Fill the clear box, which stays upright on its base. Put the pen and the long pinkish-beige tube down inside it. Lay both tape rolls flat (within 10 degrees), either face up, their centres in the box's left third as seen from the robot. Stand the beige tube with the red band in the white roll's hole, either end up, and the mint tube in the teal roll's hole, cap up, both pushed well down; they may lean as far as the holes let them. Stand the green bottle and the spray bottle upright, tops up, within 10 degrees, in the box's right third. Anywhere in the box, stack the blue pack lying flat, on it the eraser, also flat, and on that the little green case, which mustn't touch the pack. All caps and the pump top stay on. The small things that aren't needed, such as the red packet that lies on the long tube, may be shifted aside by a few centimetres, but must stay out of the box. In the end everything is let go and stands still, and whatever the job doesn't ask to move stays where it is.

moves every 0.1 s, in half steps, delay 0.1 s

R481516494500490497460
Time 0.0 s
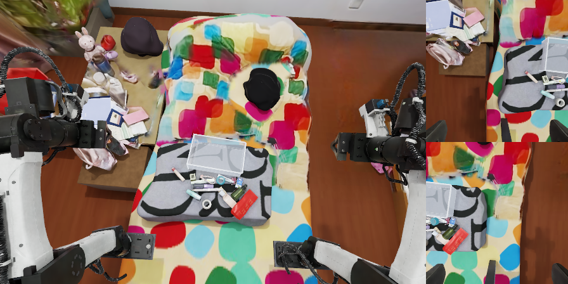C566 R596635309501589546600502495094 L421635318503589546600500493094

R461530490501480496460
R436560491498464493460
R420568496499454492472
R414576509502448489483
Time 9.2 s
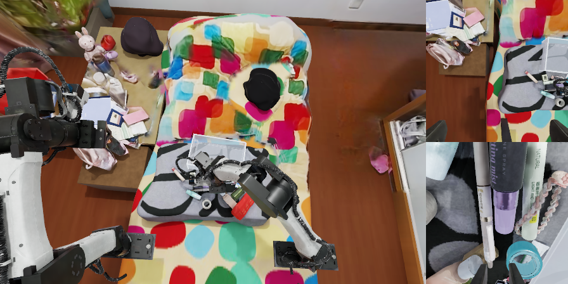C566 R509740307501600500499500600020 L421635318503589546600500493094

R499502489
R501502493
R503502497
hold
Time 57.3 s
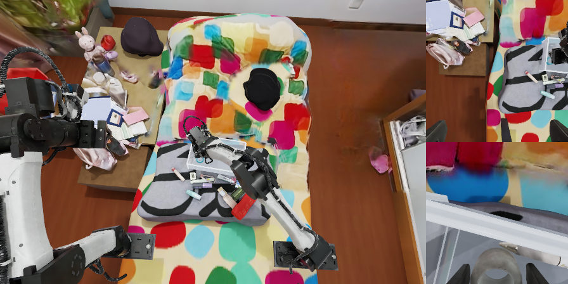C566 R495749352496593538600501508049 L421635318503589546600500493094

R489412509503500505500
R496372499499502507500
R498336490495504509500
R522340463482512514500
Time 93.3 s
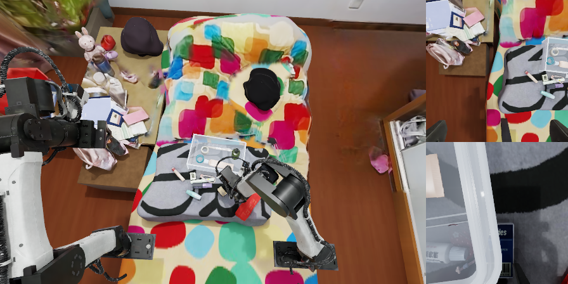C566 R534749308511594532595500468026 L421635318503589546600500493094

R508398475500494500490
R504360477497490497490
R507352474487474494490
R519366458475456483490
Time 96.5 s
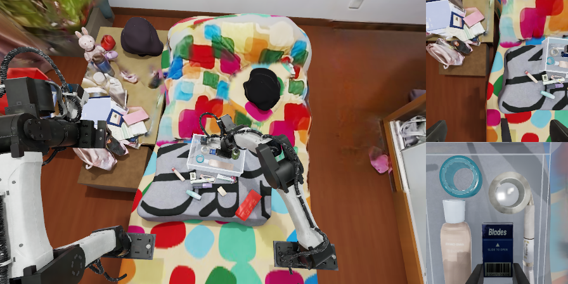C566 R511741346466594505517501598026 L421635318503589546600500493094

hold
hold
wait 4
R508514497503500500490
R515526492
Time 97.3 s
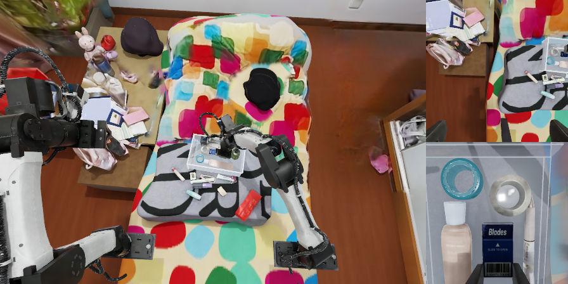C566 R511742346465594505517501599026 L421635318503589546600500493094

R515536489
R516542485
R512538487
R509534487
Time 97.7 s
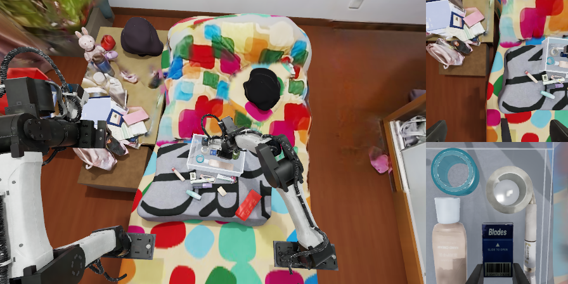C566 R512746346465593507517500599026 L421635318503589546600500494094

R509528487497500497490
R509524487
R509518487
R506512490
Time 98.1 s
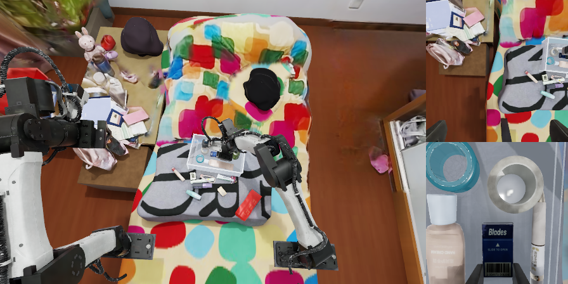C566 R512748346465594506517500599026 L421635318503589546600500494094

R505508491
R505508491
R505508491
R506508490
R505508491
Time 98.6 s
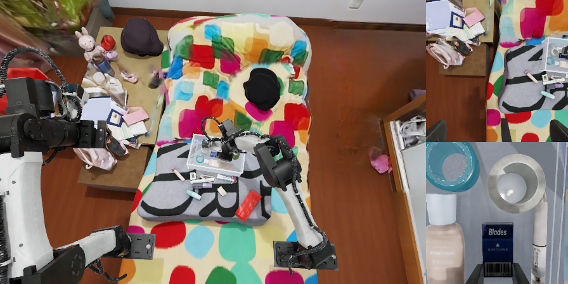C566 R513749345465594506517500599026 L421635318503589546600500494094

R505504494
hold
hold
R501502499499500499514
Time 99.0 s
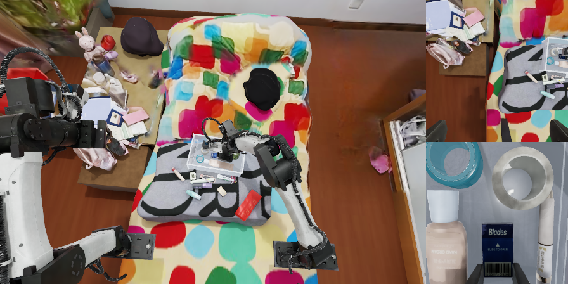C566 R513749345465594505517501599026 L421635318503589546600500494094

R501502499499500499510
R501500499499500499506
hold
hold
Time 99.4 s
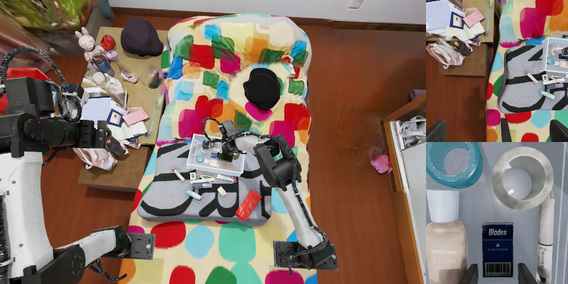C566 R513749345465594505517501599035 L421635318503589546600500494094

hold
R495458512501502501500
R487414523504506501500
R484374524500518500500
R479330530498532496500
R474308509500546497500
R476312482503554497500
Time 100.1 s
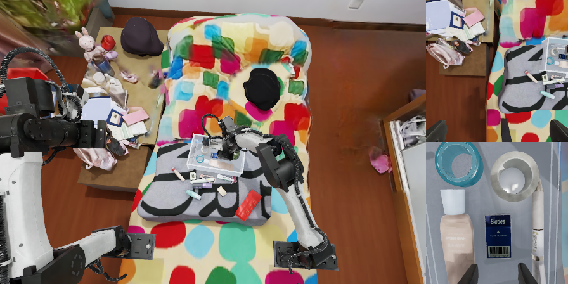C566 R513737347469595506528503596035 L421635318503589546600500494094

R482366427500556497500
R486426389497556497500
R494480374496556499500
R495498386503558503500
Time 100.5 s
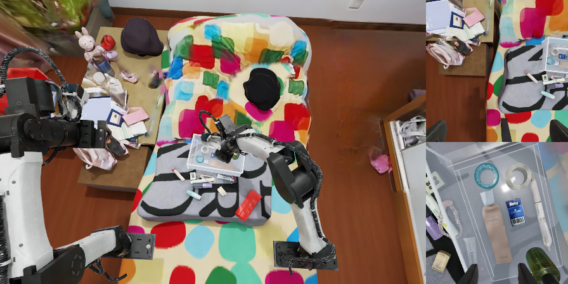C566 R513725328476597506549507587035 L421635318503589546600500494094

R487506406513556506500
R478508422519552512500
R473530446521544513500
R474552463519540512500
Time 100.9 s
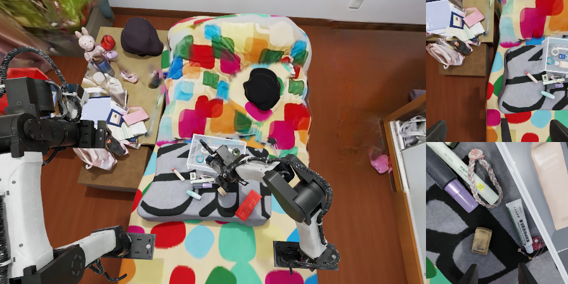C566 R517734305483598507566506575035 L421635318503589546600500494094

R481554486515530508500
R492562491507522501500
R496538499506514500500
R492512506507510501500
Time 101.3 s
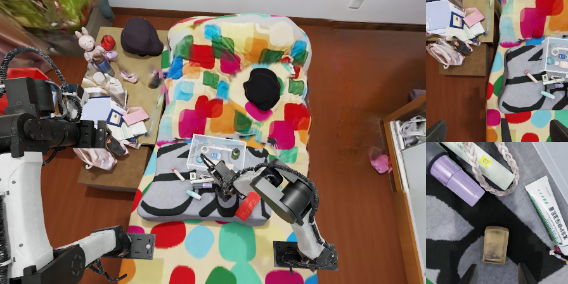C566 R518745301485598509573505568035 L421635318503589546600500494094

R485494511507506504500
R484490509507506504500
R485490508507504504500
R485490508507504504500
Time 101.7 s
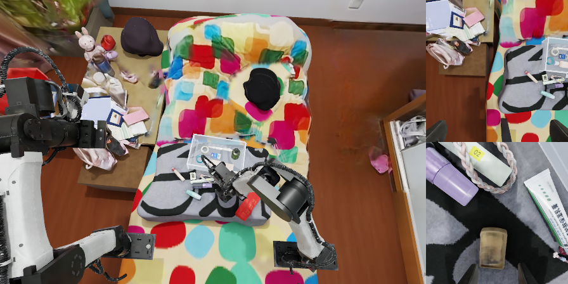C566 R518745301485598511575504567035 L421635318503589546600500494094

R488492508506502502500
R492492506
R495492506
R495494506
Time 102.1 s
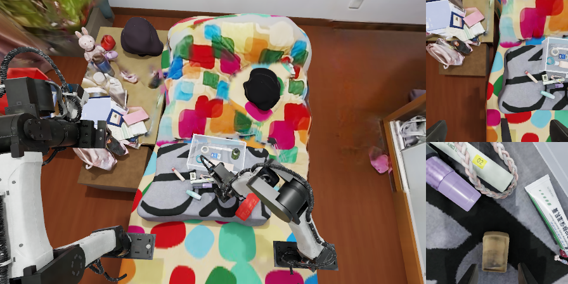C566 R517745301485598512575504566035 L421635318503589546600500494094

R495494503
R495494503
R495494503
R496494504
R496494504
R496494504
R496494504
R496494504
R496494504
R496494504
R497494503
R497496503
hold
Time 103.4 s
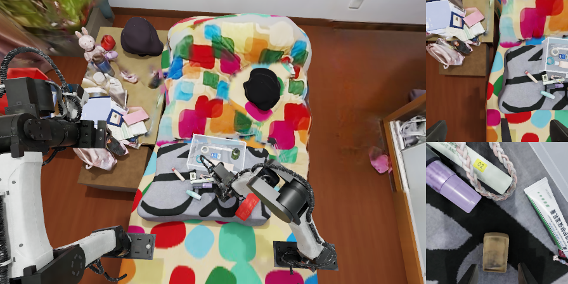C566 R516744302484598513575503566035 L421635318503589546600500494094

hold
hold
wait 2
R497510500500510500509
R494518500500518500509
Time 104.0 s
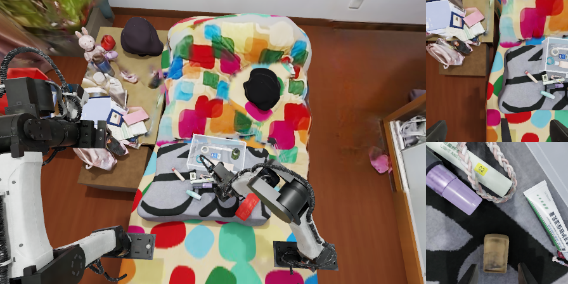C566 R516744302484598513575503566039 L421635318503589546600500494094

R494524500500516500505
R497532497500508497500
R504538493498504496500
R511542488497504495500
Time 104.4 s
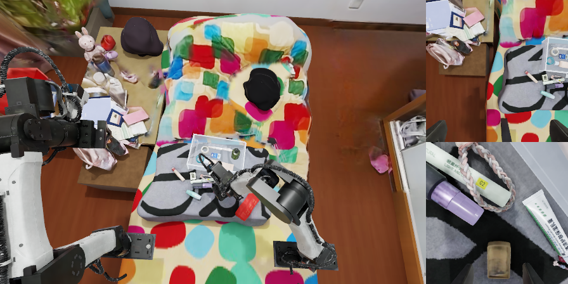C566 R513744304483597516578504562043 L421635318503589546600500494094

R513538485497504495500
R512534487497502495500
R512532487497502495500
R515532486495502493500
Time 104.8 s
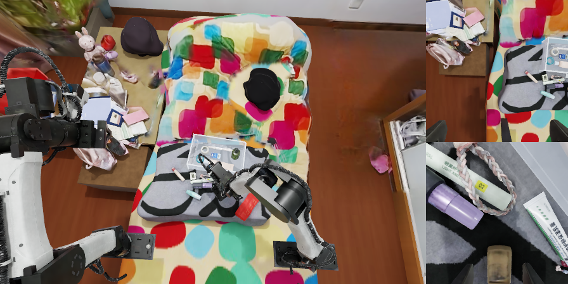C566 R513745304482597516578504562043 L421635318503589546600500494094

R515532486495502493500
R513528488495502493500
R507514493
R501504499
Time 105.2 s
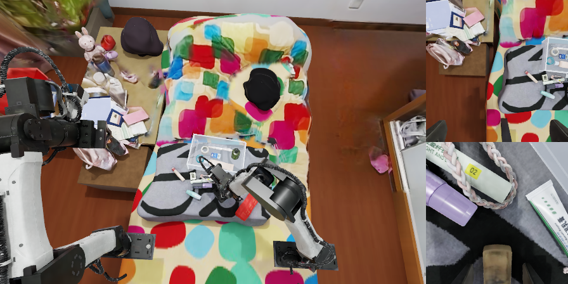C566 R515749302486598514579503561043 L421635318503589546600500494094

hold
hold
hold
R500500500499500501472
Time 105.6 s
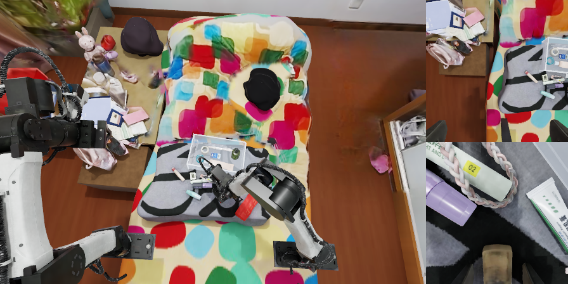C566 R515749302486598514579503561043 L421635318503589546600500494094

R500500500499500501472
R500500500499500501486
R500500500500500500493
R500500500500500500493
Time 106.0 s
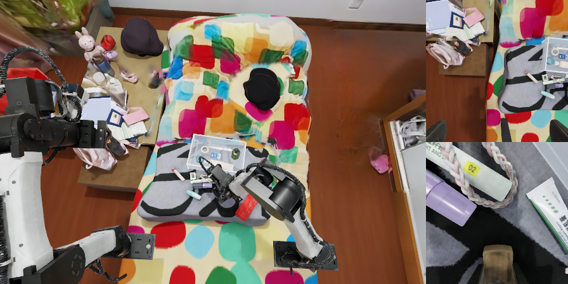C566 R515749302486598514579503561024 L421635318503589546600500494094

R500500500500500500493
R496464502501498501490
R492428506503494503490
R495390509501482501490
R497360513500468497490
R504370535495456493490
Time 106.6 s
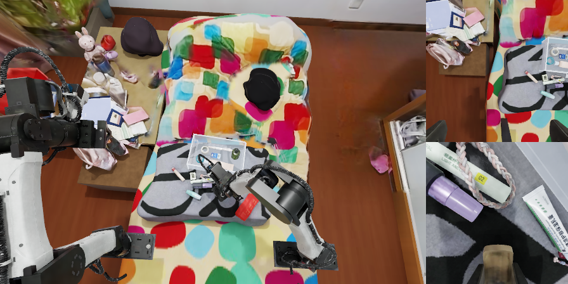C566 R513738304484597516576502565024 L421635318503589546600500494094

R513396549488448487490
R523436571484446485490
R523462577484442485490
R516498578484438488490
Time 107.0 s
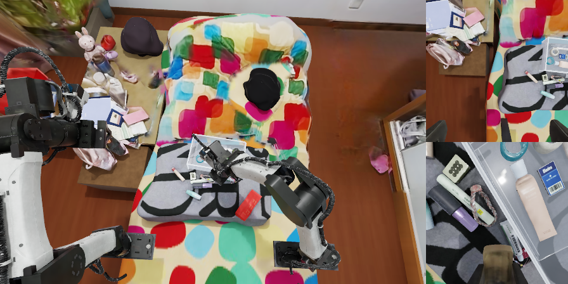C566 R510722322481597516561499579024 L421635318503589546600500494094

R513524573482434490490
R504544573487436494490
R498552581493438499490
R497568561496446502490
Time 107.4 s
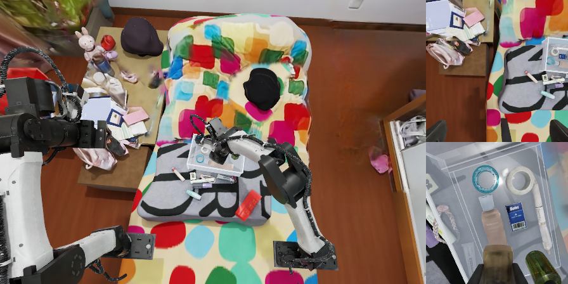C566 R508728341481597511538497592024 L421635318503589546600500494094

R498582541496452502490
R506578508492464501490
R508570491490474499490
R508538485492484501490
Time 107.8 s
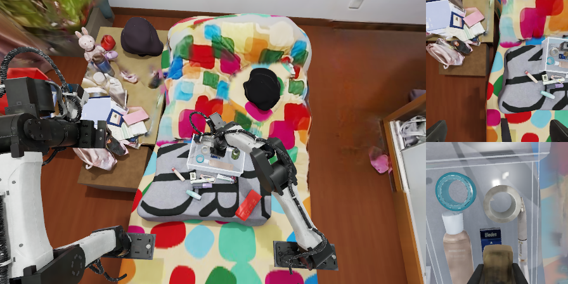C566 R508741346480598507522497598023 L421635318503589546600500494094

R502512494495490503490
R499498499496492504490
R500496500496494504490
R500498497496494504490
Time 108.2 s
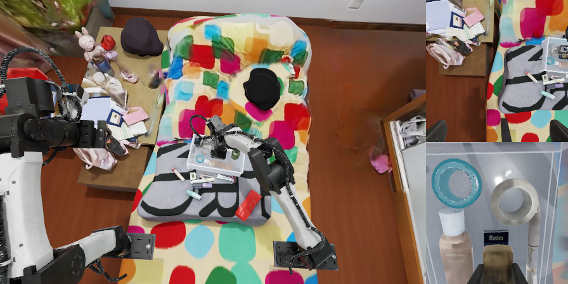C566 R508742346481598506519498598023 L421635318503589546600500494094

R501500496496496504490
R504500496495496503490
R504502496
R504502496
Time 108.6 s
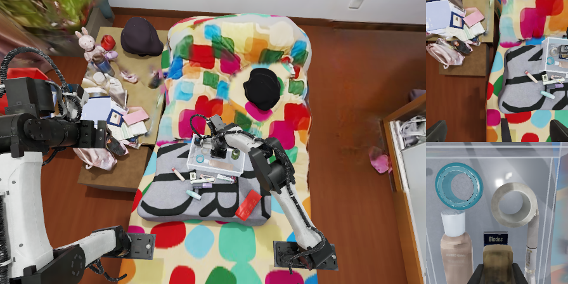C566 R508742346478597505518499598023 L421635318503589546600500494094

R504504493
R502504491
R504504493
R501502496
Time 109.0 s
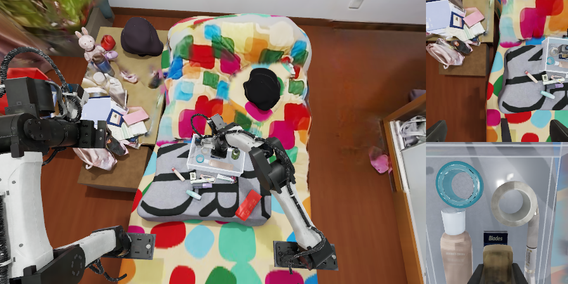C566 R509742346478598504517500599023 L421635318503589546600500494094

hold
hold
hold
hold
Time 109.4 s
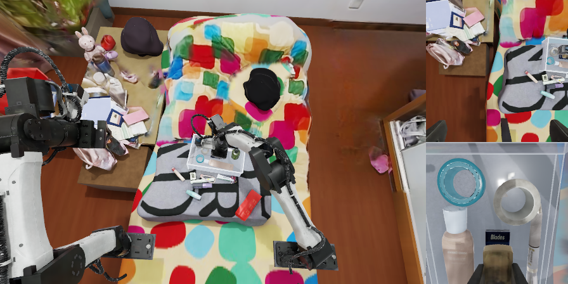C566 R509742346479598503517501599023 L421635318503589546600500494094

R501510501501500501490
R504520501
R504526501
R506530500
R503526500
R504520501
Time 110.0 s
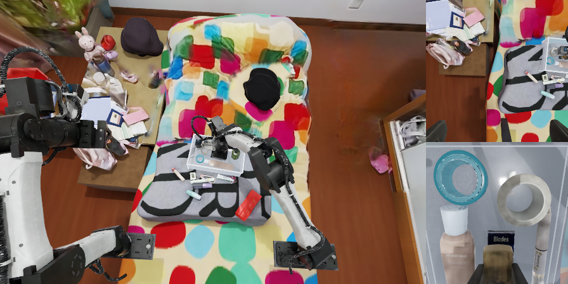C566 R509745345479598502517502599023 L421635318503589546600500494094

R504516501
R506516500
R504514501
R504514498
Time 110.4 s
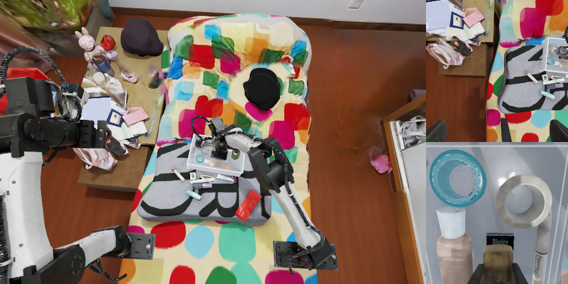C566 R509746345479598503517501599023 L421635318503589546600500494094

R504510498
R503506500
R499500504
hold
